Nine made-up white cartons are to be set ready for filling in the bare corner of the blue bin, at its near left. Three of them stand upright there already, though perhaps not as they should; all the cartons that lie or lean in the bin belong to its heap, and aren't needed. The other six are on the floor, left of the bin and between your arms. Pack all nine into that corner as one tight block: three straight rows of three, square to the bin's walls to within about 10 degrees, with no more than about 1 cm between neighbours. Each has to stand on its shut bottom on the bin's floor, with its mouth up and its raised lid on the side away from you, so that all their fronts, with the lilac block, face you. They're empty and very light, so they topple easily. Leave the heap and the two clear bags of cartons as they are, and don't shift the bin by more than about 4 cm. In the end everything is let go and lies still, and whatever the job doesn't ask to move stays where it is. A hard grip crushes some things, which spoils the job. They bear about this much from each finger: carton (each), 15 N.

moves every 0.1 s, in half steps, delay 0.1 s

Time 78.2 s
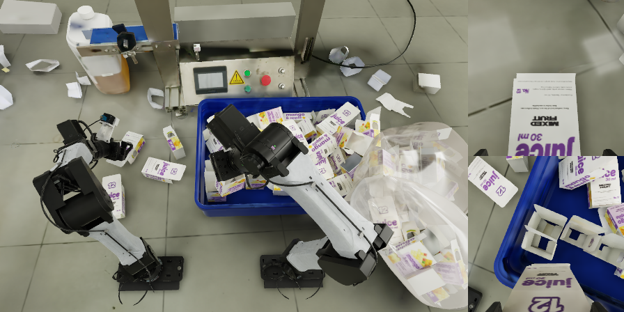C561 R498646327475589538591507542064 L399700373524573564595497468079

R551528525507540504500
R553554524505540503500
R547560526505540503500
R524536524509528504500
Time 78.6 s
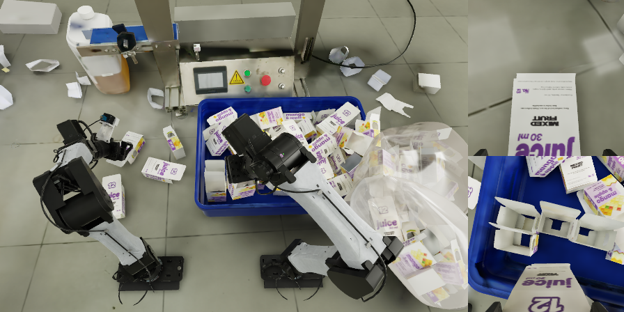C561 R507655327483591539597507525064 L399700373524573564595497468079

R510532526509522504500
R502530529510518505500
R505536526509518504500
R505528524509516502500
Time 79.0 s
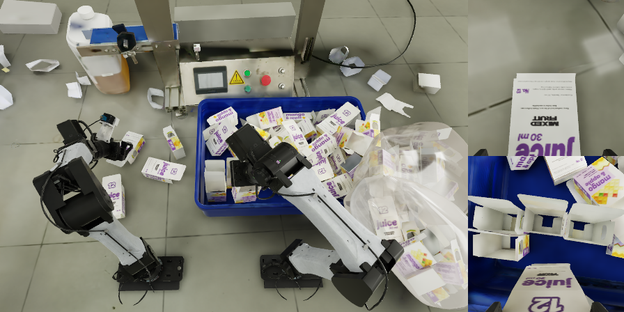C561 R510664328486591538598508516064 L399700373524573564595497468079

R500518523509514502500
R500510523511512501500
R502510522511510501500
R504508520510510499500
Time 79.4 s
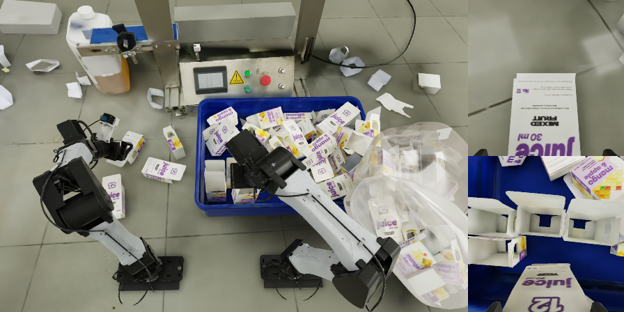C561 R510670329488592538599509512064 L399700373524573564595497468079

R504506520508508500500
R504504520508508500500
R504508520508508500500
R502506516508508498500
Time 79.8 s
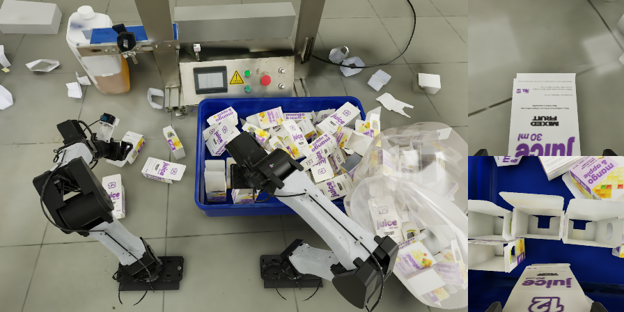C561 R510672329488592538599509510064 L399700373524573564595497468079

R502500516508506500500
R502492516508506500500
R502492516508506500500
R502492514508506498500
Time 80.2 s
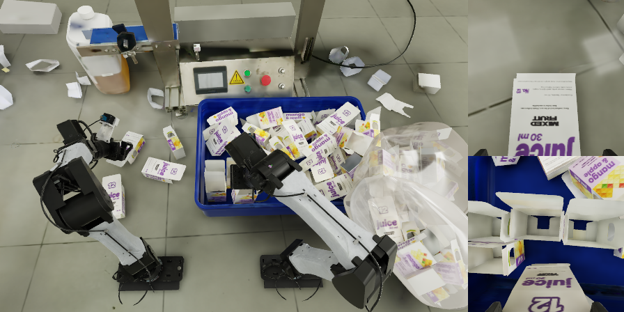C561 R510674330488592538599509509064 L399700373524573564595497468079

R502492514508504498500
R503494512508504498500
R503494510506502498500
R502496506
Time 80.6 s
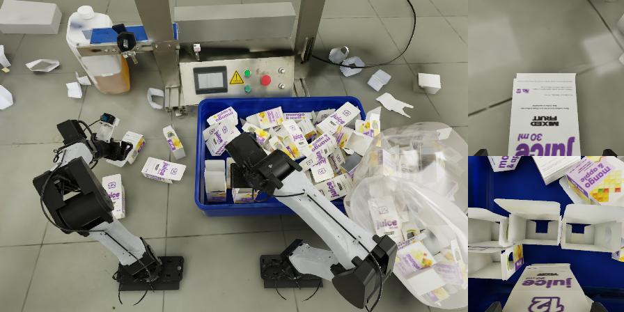C561 R510673331489591540599508508064 L399700373524573564595497468079

hold
hold
hold
hold
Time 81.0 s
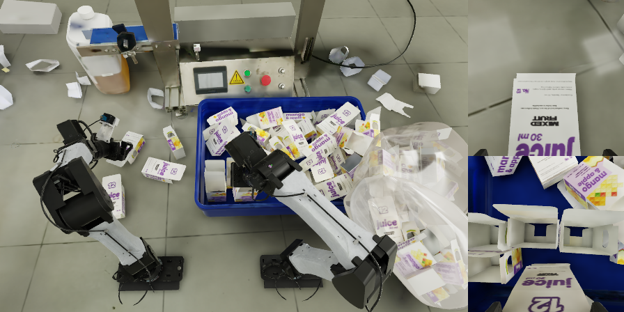C561 R511673332490590541599508507064 L399700373524573564595497468079

hold
R489506513499496504500
R479512527498494509500
R471528531498494507500
R468542528497494505500
R475538515497494503500
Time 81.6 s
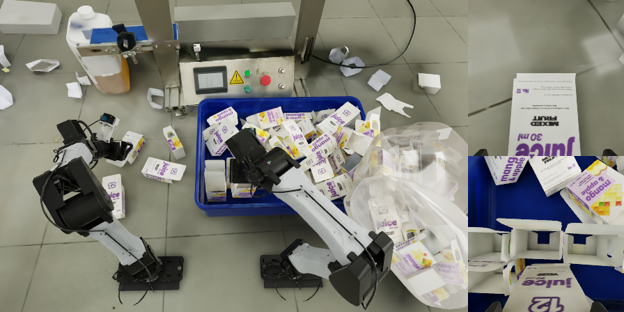C561 R509674335488590542599510507064 L399700373524573564595497468079

R478536510
R477532509
R479534508496496501500
R485532504496496499500
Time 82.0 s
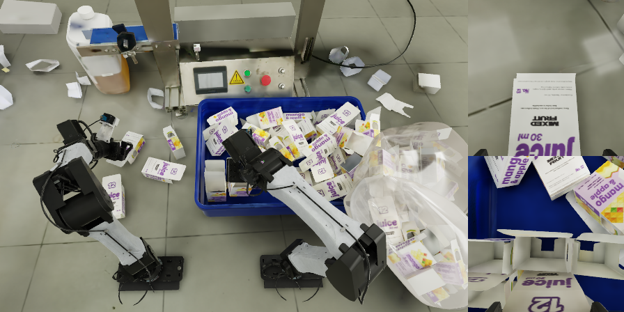C561 R507678338488590543599510507064 L399700373524573564595497468079

R487528504496496501500
R490526501496496501500
R492528502496496499500
R492526500494496500500
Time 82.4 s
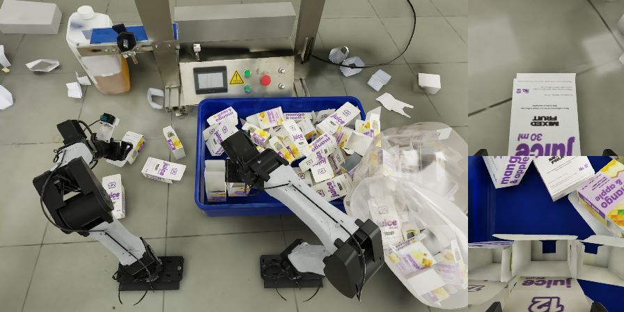C561 R506681339488590543599510507064 L399700373524573564595497468079

R495526497494496500500
R496526495494496500500
R496522493494496500500
R496518493494494500500
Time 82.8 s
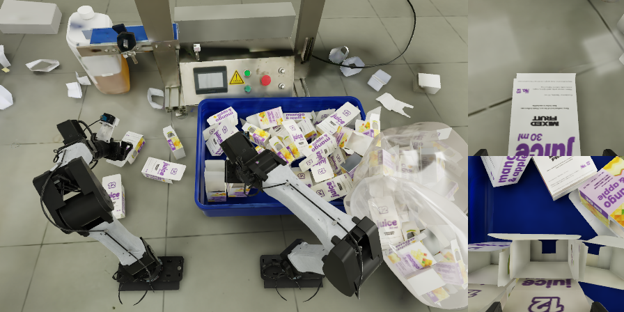C561 R506683339488590542599510507064 L399700373524573564595497468079

R494514493494494500500
R494514493494494500500
R494514493494496500500
R494514493494496500500
R496512495496496499500
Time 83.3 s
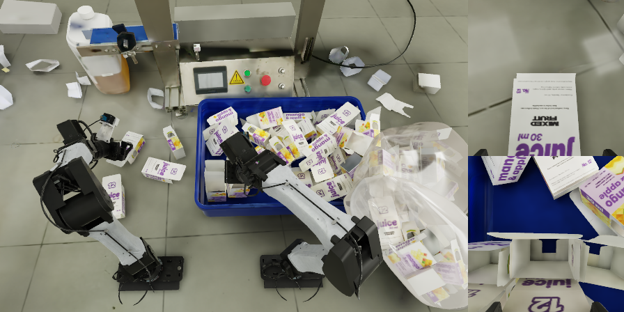C561 R506684339488590541599510508064 L399700373524573564595497468079

R499510496
R499506496
hold
hold
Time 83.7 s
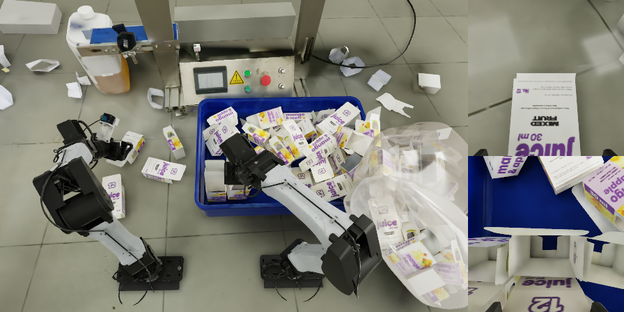C561 R506685338488591540599509509064 L399700373524573564595497468079

hold
hold
R501498502 L499506513501500502515
R501498504 L499512525503498503515
R499498504 L505528540502498501509
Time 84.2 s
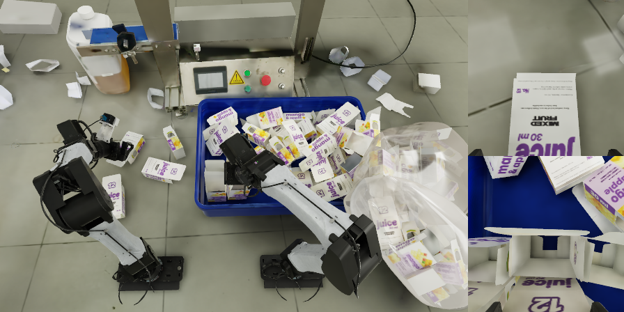C561 R506685338488591540599510509064 L399701373524573564595497468089

R500496506 L510534549
R497496505 L510526543
R498494507 L507520540
R498492507 L504512536505498503500
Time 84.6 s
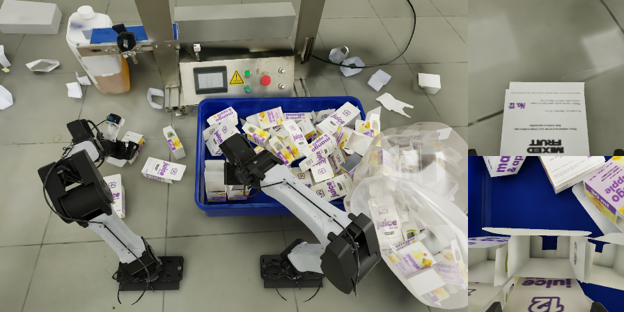C561 R506686338488591539599509509064 L401707378525574562595496468094

R498492507 L504512536
R498492507 L505514532
R498492507 L505510526
R498492507 L505508524
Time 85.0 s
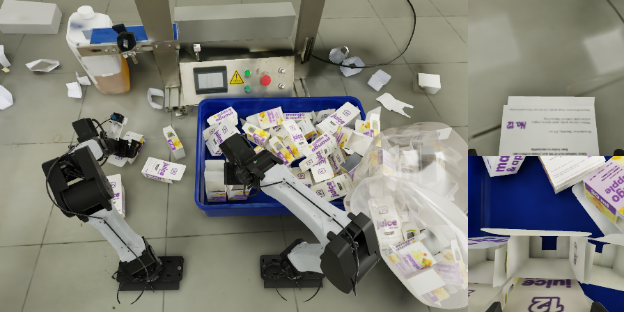C561 R506686338488591539599509509064 L401710381524574563595497468094

R498492507 L504506522
R497492505 L506508521502500501500
R497494505 L508510521
R499496502 L505508519
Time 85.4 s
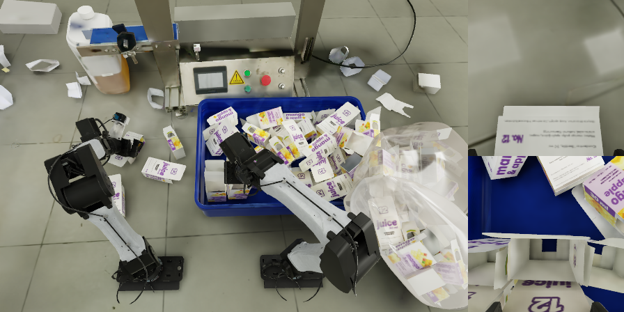C561 R505686339488591539599509509064 L402712383524574563595497468094

L504504515
L501500512
L501496512
L501496510
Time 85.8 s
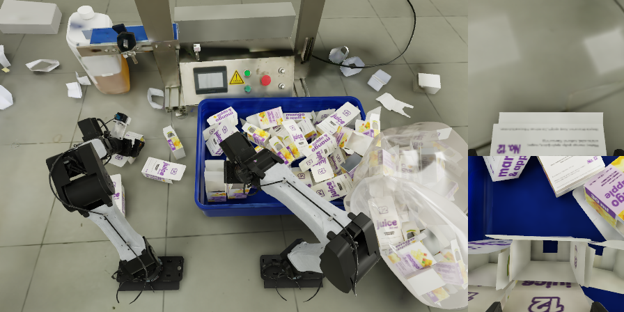C561 R505685339488591540599509509064 L402713384524574563595497468094

L503498510
L503498510
L502498508
L502500506
hold
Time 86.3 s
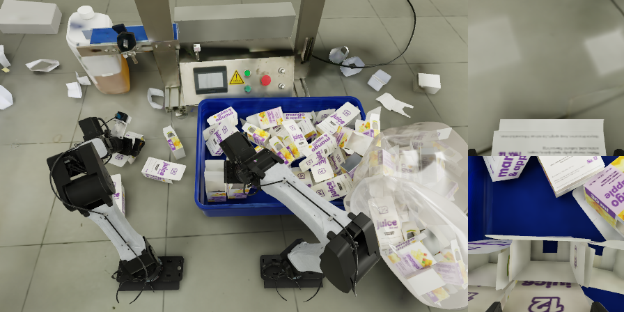C561 R505685339488591540599509509064 L403713385523574564595497468094

hold
hold
hold
R499488504506498500531 L500498500500502500472
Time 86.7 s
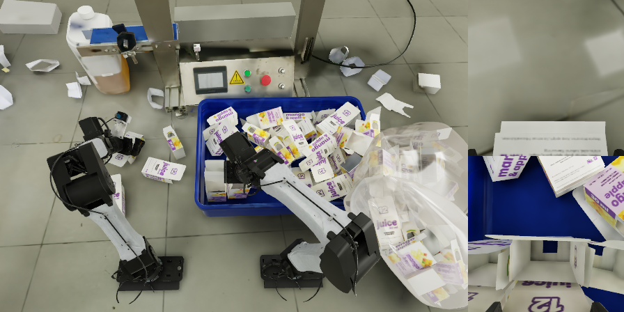C561 R505685339488591540599509509064 L402713385523573564595498468094

R500474508512498499531 L500500500500502500472
R493460512522496498517 L502500499500502500484
R490446515530494498500 L503502497
R479438514539492499500 L503502495
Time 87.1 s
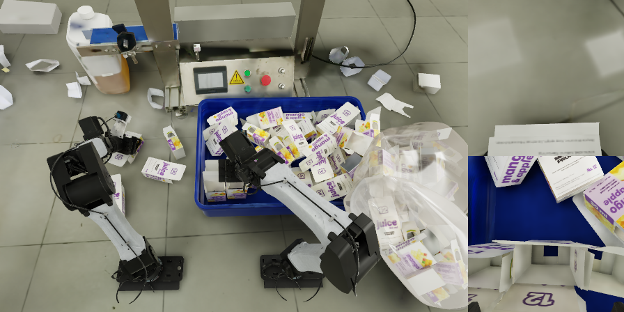C561 R505683341487589543599509511094 L402713386523573564595498468068

R471432515544492500500 L503502497
R462434513546492499500 L504498493497500497500
R457438510546492499500 L507492490495500495500
R450440506548492499500 L507474488493500496500
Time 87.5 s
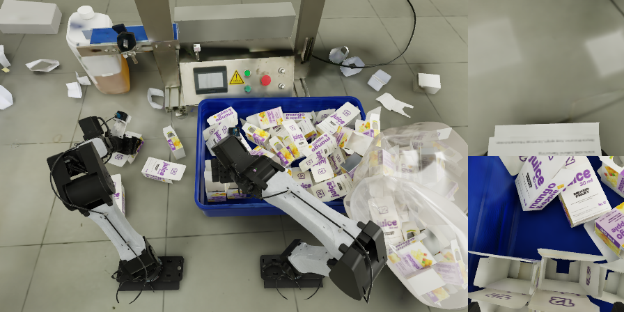C561 R498674341483580558598507520094 L402713386523573564595498468067

R447442503550492500500 L504456486491498496500
R445444497551494502500 L510440478488490495500
R445450495551494502500 L517426472486482494500
R443452489548496501500 L529416463482474495500
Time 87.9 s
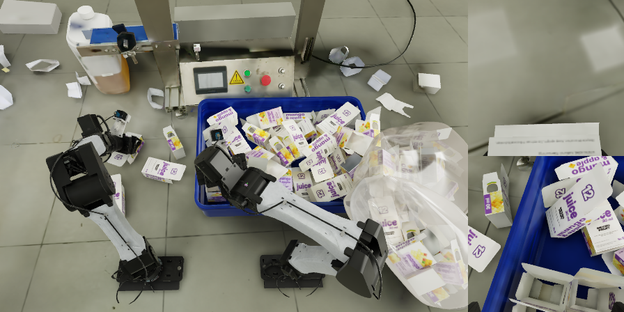C561 R487666340476566572595502530094 L403711384524577560595493470067

R440452488549496503500 L535416457477468494500
R439454484546496501500 L543424448471464494500
R441466483544496500500 L547432439469460492500
R462478490533500499500 L531450449475466493500
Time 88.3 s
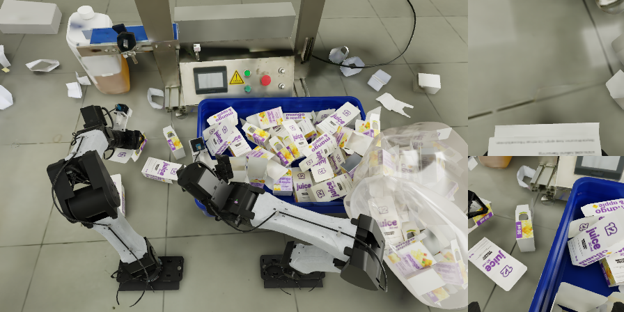C561 R475658336468548582593497538094 L411700379520582554598488482067

R466482489529502500500 L532454445475464493500
R463480486529502500500 L537456440473462493500
R466488483525500499500 L532458445476466496500
R465492479524498497500 L540448445479466498500
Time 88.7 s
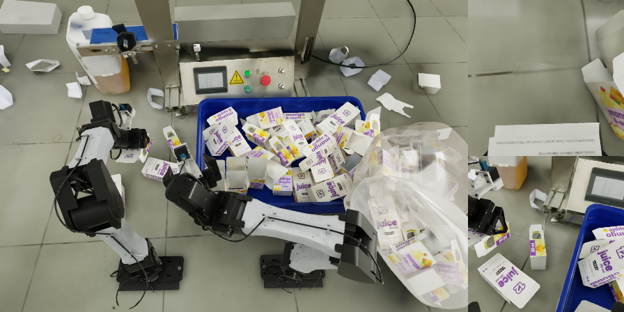C561 R467654333465536586591492541094 L418695372517588545598483497067

R467492478524500497500 L542446442478462496500
R471494479520500498500 L534452445480466497500
R471496479518500497500 L541452440479466498500
R474494480518500499500 L545450437479464498500
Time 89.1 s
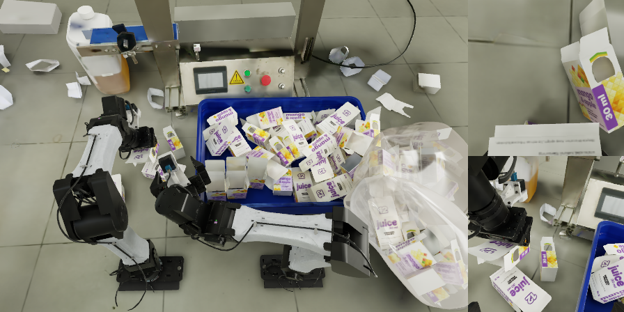C561 R460652329461528588589487543094 L427689367514592537598481511067

R479496483516502498500 L535458446483468499500
R481500483514500498500 L538456445483470499500
R485502485512502499500 L535458446483470499500
R490502486508502500500 L528462452485472500500
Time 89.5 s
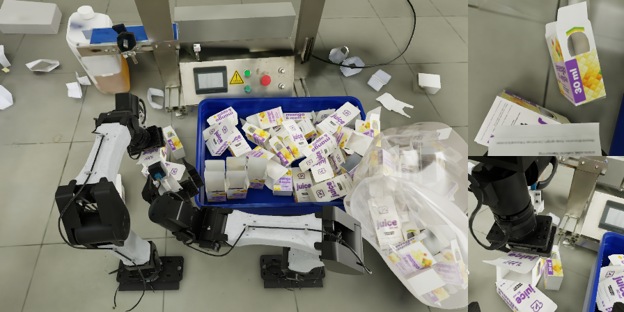C561 R455650326460522589588483544094 L435685361512595530595480523067

R497506490506502498500 L527462455488476501500
R503508495 L520466459488476501500
R505508496 L516468462490478501500
R505510496 L513470465492482502500
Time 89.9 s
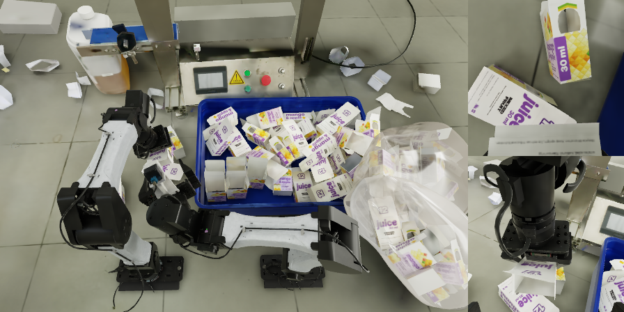C561 R454650325459520589588482544094 L442681357511596524593481533067

R505510496 L504476470493484504500
R505512496 L503476474495488504500
R503510497 L502474479497488503500
R501506498 L505476480497490503500
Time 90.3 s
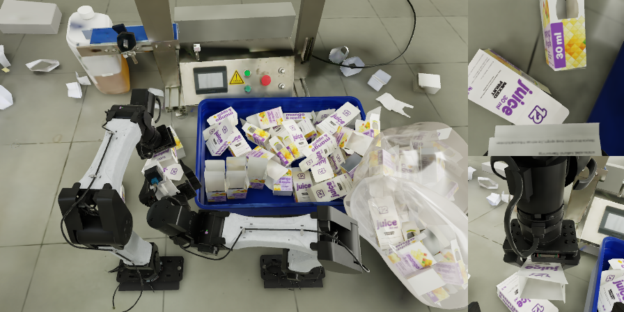C561 R454650325460519590588481543094 L444680355511597521591482538067

L507476479497492503500
L507478481495492504500
L501482483497492505500
L496488485497492505500
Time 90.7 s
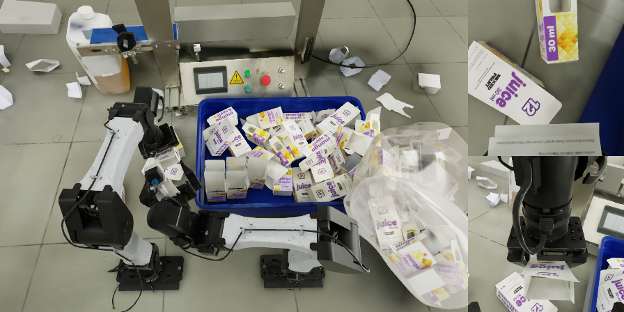C561 R455651325460519590588481543094 L447678354511597520590481539067

L489494484495494505500
L489494484497494505500
L490492486497494505500
L488492489497496505500
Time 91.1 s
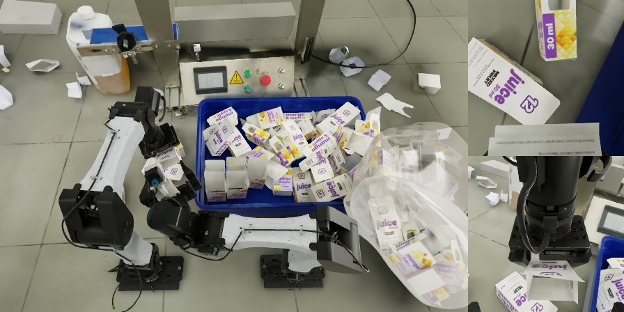C561 R454651324460519590588481543094 L447677354511597520590482541067

L490492488
L494492493
L496494495
L498494499
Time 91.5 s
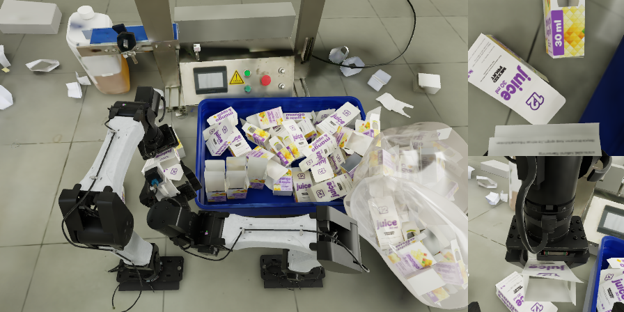C561 R454651324460519590588481543094 L446677353509598518589484542067

L500494500
L500494500
L500494500
hold
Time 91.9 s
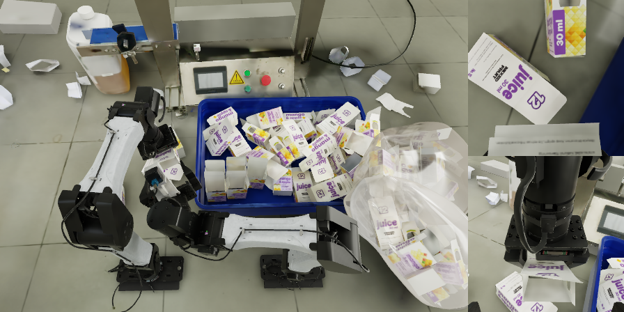C561 R454651324460519590588481543094 L446677352508598518589485542067

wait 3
R492502509499498504500
R486502516498494509500
R485508534497494511500
R485510544498496513500
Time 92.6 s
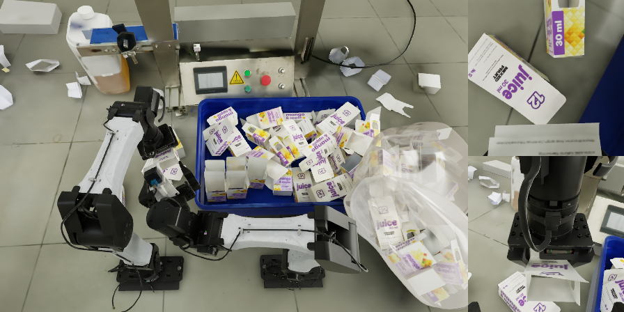C561 R453652325459519589588482544094 L446676352508598519589484542067

R488504539499496511500
R486504531499496511500
R486502525500496508500
R488502524500496506500
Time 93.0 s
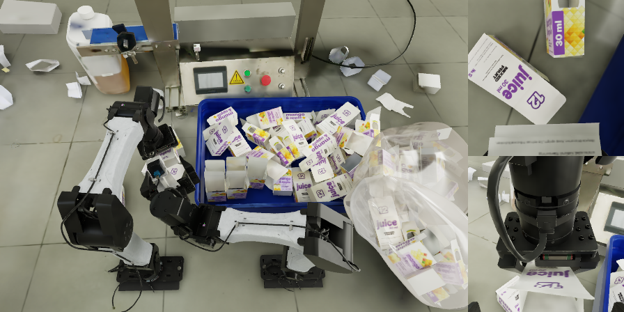C561 R452655331459519589588485544094 L446676352508598519589484542067

R492504523
R492500517
R494500516
R494502516
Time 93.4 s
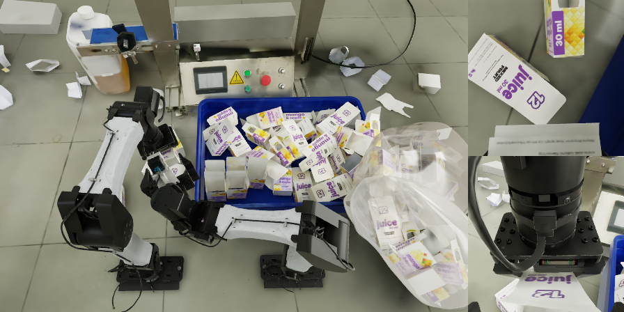C561 R451656333458520589588486545094 L446676352508598519589484542067

R495506518501500502500
R495506518
R496500514
R496494509
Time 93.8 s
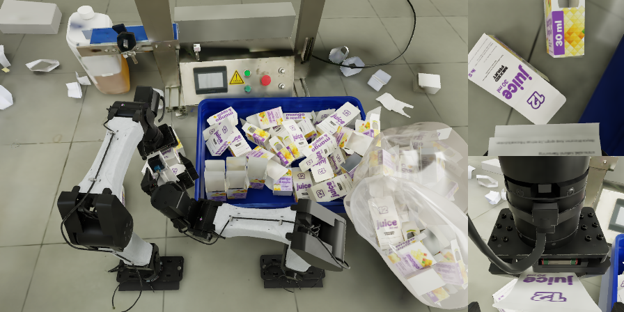C561 R451658335459520589588486545094 L446676352508598519589484542067

R498490507
R498490507
R498490507
R498490507
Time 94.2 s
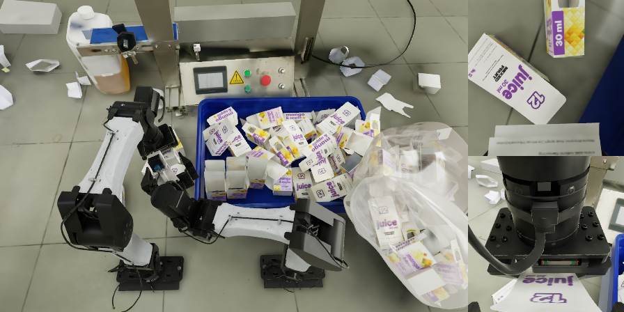C561 R451658336458520589588486545094 L446676352508598519589484542067

R499492504
R499492502
R498494501
R501496502
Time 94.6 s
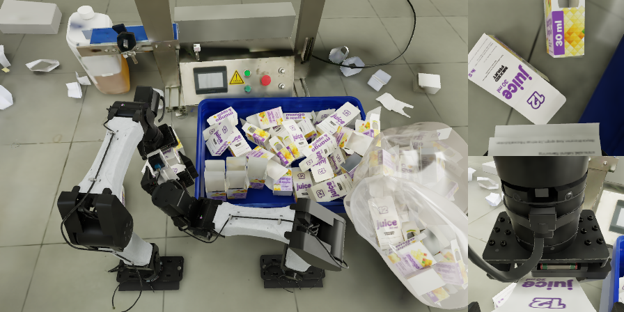C561 R451658336458519589588487545094 L446676352508598519589484542067

hold
hold
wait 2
R500498500500500500467
R500498500500500500467
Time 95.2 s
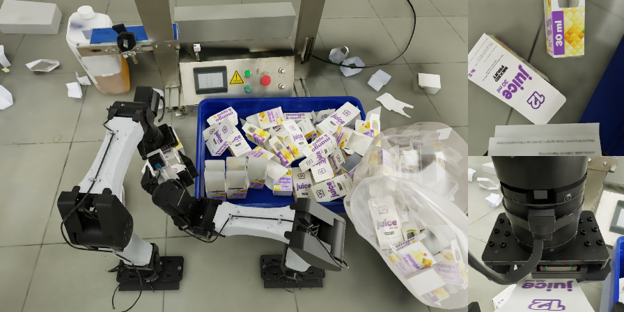C561 R451658336458519589588487545086 L446676352508598519589484542067

R500498500500500500483
hold
hold
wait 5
L500502500500498500527
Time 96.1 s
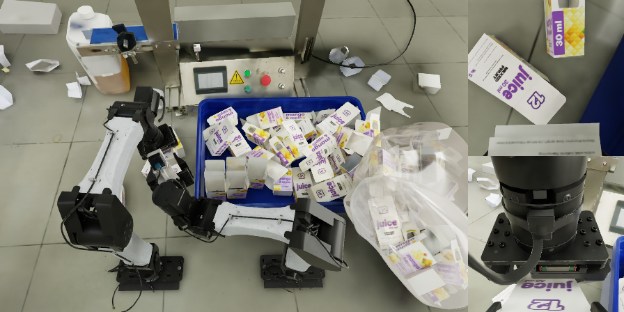C561 R451658336458519589588487545063 L446676352508598519589484542067

L500502500500498500527
L500502500500500500516
L500502500
hold
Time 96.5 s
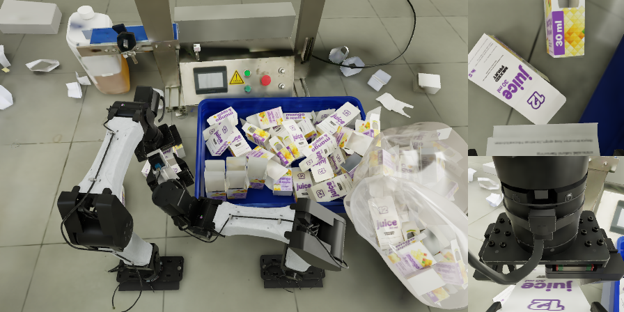C561 R451658336458519588588487545063 L446676352508598519589484542094

hold
L499492490498500501500
L498482480494500500500
L497458474492498500500
L496436470494498500500
R510506493491500496500 L492432479496492499500
R523516485483500490500 L489444482491484498500
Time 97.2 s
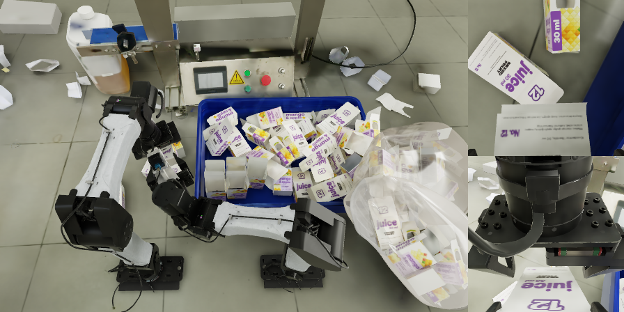C561 R451658336458520588588486545063 L446669351508598519589484542094

R536502481474500489500 L483464490489476499500
R548484480468502490500 L477482500487470498500
R562466484465504493500 L474506505483466499500
R576464489464506491500 L473516508483462499500
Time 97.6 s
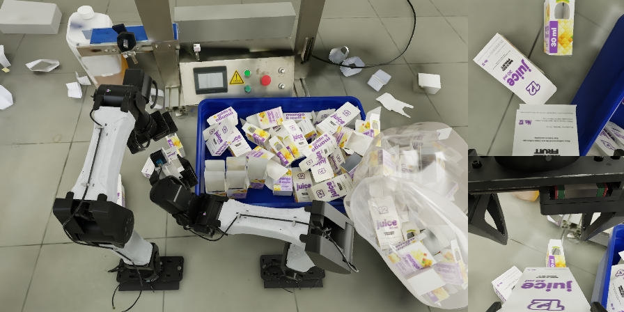C561 R454655335459531586588487547063 L445661352508598521585482550094

R568486491468504490500 L478516504485468500500
R574500489468504488500 L476520505487468499500
R579510486465504487500 L474524505490468501500
R582506487465506487500 L473528508490468501500
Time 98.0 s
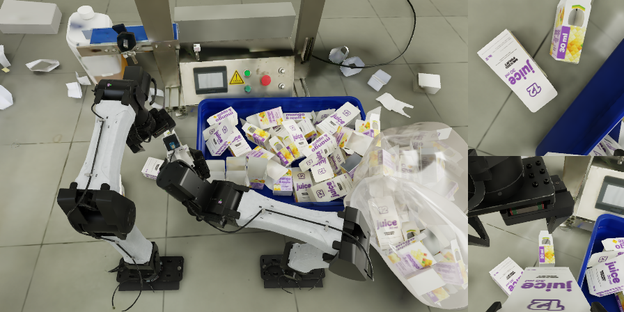C561 R464648335462543582589492545063 L443663354507598517577484562094

R589496485466508491500 L473536508490468501500
R593496482464508491500 L474544510488468501500
R596502479464508490500 L474550510488466501500
R598506478462510490500 L475556507488466501500
